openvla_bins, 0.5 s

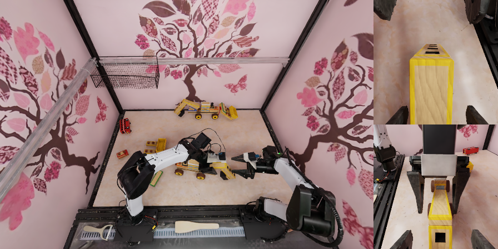R 236 202 750, -96 0 28, 17 -77 61, 59. L 148 225 797, 68 57 46, -18 74 -65, 58. Camera 887, 0 -63 -77

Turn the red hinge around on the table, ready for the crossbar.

128 128 128 128 129 128 165 107 103 107 134 134 123 164
